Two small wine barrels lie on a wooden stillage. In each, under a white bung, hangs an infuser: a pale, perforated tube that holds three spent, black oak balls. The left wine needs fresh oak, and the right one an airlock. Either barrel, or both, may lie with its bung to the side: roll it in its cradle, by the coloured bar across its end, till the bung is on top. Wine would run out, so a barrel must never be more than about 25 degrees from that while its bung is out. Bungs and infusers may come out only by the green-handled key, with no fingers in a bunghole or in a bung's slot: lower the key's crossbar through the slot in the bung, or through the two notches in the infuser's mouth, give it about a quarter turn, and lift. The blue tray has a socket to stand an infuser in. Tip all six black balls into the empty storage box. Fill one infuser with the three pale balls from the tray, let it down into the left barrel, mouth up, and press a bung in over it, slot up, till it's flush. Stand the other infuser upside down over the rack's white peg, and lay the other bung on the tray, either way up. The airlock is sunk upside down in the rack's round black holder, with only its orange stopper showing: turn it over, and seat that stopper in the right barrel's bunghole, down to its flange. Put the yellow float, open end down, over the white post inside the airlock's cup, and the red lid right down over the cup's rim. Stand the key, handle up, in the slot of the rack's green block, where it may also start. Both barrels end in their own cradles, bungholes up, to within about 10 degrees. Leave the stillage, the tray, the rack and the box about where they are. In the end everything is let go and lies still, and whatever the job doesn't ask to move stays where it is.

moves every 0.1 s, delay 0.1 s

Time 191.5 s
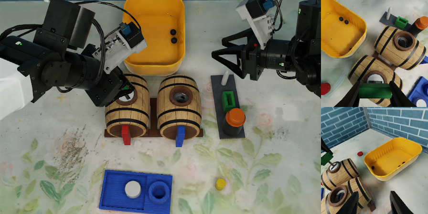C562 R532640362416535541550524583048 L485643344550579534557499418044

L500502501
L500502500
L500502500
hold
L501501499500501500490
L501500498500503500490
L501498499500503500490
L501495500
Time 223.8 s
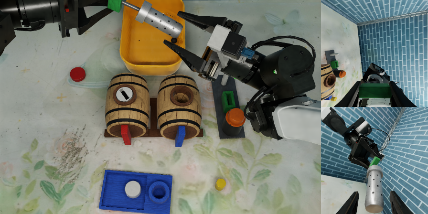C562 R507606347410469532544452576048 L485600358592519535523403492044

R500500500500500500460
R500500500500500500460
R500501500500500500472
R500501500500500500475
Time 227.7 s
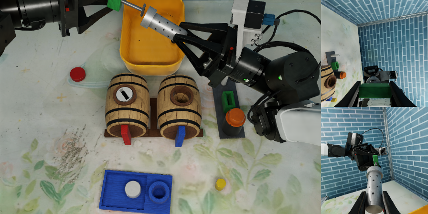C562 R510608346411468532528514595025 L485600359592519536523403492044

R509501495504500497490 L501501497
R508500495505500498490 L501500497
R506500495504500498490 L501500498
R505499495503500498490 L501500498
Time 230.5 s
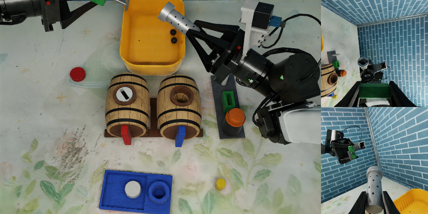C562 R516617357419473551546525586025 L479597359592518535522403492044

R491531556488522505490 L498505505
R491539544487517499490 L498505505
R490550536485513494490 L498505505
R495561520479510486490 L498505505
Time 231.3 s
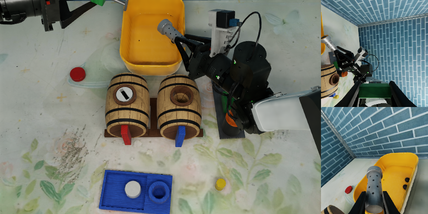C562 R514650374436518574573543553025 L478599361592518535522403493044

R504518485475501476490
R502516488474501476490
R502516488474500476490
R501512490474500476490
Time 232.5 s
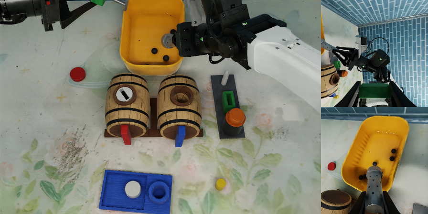C562 R513649375456571555589529535025 L478599361592518535522403493044

R492502503
R491501504
R491500504
R492501504
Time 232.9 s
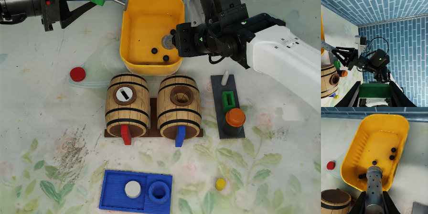C562 R512649375456572554589528535025 L478599361592518535522403493044

R496501502
R499500502
hold
R500498502
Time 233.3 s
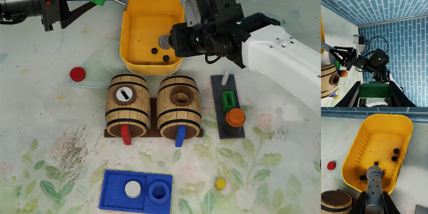C562 R511650375456572554589528536025 L478599361592518535522403493044

hold
hold
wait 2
R493480510511499508490
R486459521522498516490
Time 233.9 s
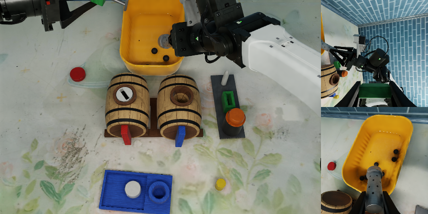C562 R511649376456571555589528536025 L478599361592518535522403493044

R488444516532497524490
R493431506538496529490
R501427492540496532490
R509420488542496534490
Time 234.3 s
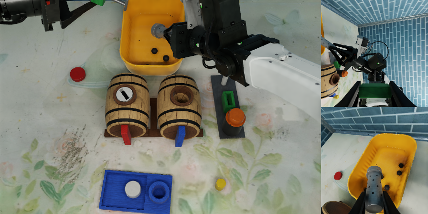C562 R508645378444547568583532546025 L478599361592518535522403493044

R512446488530498527490
R513476487518498518490
R515508484499500504490
R519532480485502493490
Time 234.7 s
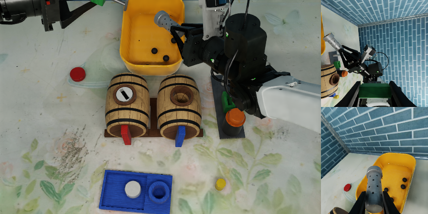C562 R512640375438524575577536552025 L478599361592518535522403493044

R530536473474504482490
R540534465467505474490
R549520459463504468490
R554508457461503465490
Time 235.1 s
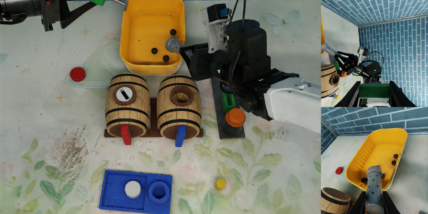C562 R520651368448555565586533539025 L478599361592518535522403493044

R557504453458501463490
R560508444454499461490
R559512444451497461490
R557519446449496462490
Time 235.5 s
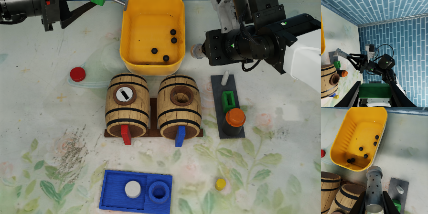C562 R531643364471584545594516531025 L478599361592518535522403493044

R549523456454496468490
R542518465460496474490
R529510480474497483490
R518504494485498490490
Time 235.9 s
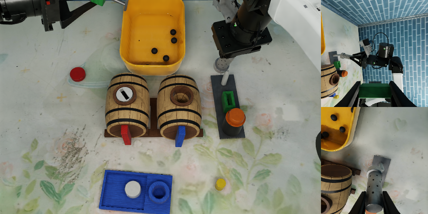C562 R540647364492598516595502531025 L478599361592518535522403493044

R514503489489499494490
R511502487491500496490
R511504483491500496490
R510504485492501497490
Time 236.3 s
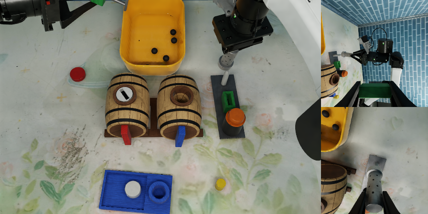C562 R541647365495599513595501532025 L478599361592518535522403493044

R509504487493501497490
R508505488494501497490
R507504491495501498490
R504503493497500499490
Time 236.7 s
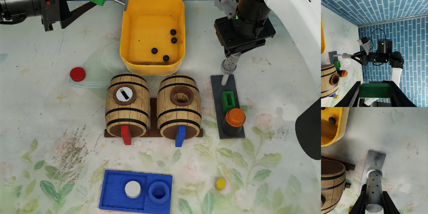C562 R542647363497600509595500532025 L478599361592518535522403493044

R503502495
R501502497
hold
R499497500
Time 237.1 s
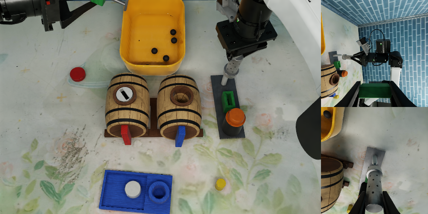C562 R543648362497600507595500532025 L478599361592518535522403493044

R499497500
R499498500
R500498500
R499497500
R499496500
R499496501
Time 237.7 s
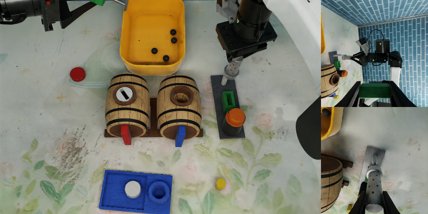C562 R543649362498600506595500532025 L478599361592518535522403493044

R499496501
R499497502
R498498504
R498501506502500502490
R498503509502500502490
R499506508
R500508508
R499509508
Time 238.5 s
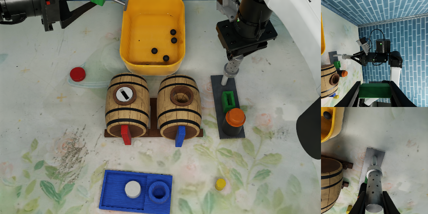C562 R543648363497600508595500532025 L478599361592518535522403493044

R498510507
R498511506
R498511505
R498511505
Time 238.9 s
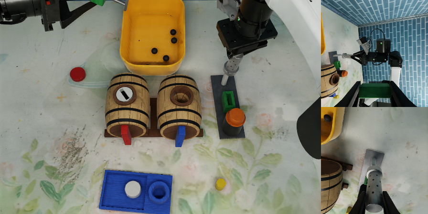C562 R543648364497600509595500532025 L478599361592518535522403493044

R499512504
R499513503
R499514503497500500490
R499516503497500500490
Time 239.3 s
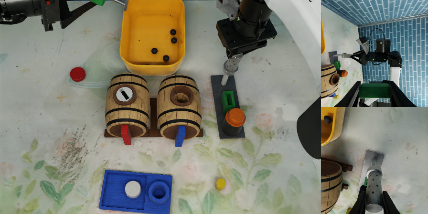C562 R543649364497600509595500532025 L478599361592518535522403493044

R498516504497500500490
R498517504497500500490
R498519505497500500490
R498518505497500500490
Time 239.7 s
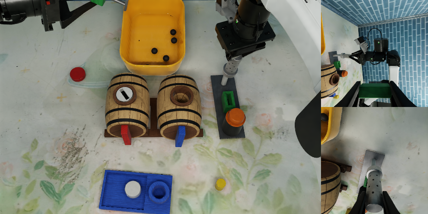C562 R543651364497600507595500532025 L478599361592518535522403493044

R498517505
R498513504
R498510504
R499510503
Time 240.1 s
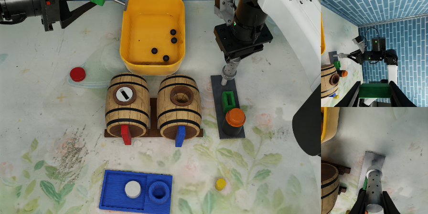C562 R543654364498600506595500532025 L478599361592518535522403493044

R499510502
R499510502
R499510501
R499510501
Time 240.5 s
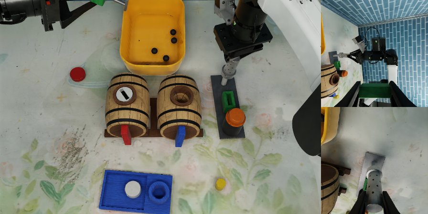C562 R543654365497600507595500532025 L478599361592518535522403493044

R499508500
R499505500
hold
R500498500
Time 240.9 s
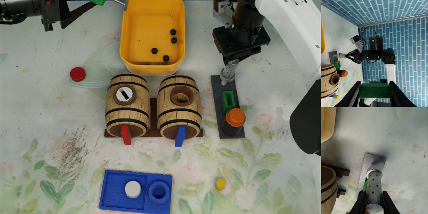C562 R543657365497600505595501532025 L478599361592518535522403493044

R500498500
R500498500
R500498500
R500498500
R500498500
R500498500
R500498500
R500498500
R501500498499500499490
R501502497498500499490
R501508498497501499490
R501513498496501498490
R500520499496501498490
R500524501495501498490
R500523502496501498490
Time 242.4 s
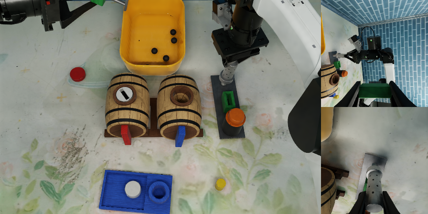C562 R543660365498600503595501532025 L478599361592518535522403493044

R499523503497501498490
R499516503
R499510503
R499507502
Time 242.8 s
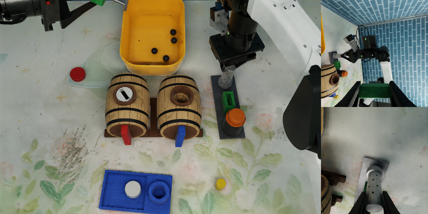C562 R543665366499600500595501532025 L478599361592518535522403493044

R499505502
R499505502
R500505502
R500504502500501499520
R500504501500501499520
R499502501501500500517
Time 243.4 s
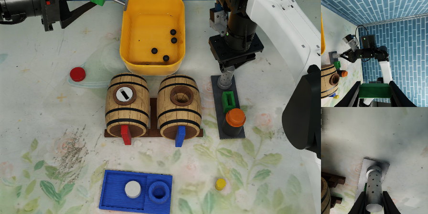C562 R543666366499600500595501532043 L478599361592518535522403493044

hold
hold
R501500498
R501499498 L503508501503500505490
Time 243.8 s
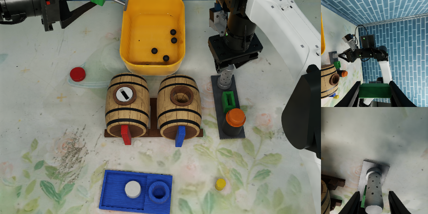C562 R542666367499600501595501531044 L478599361592518535522403493044

R501498498 L506515502507500509490
R498493505503500501500 L517530500513502517490
R496489512507500502500 L526543499516504523490
R495477514510500503500 L542558495520510529490
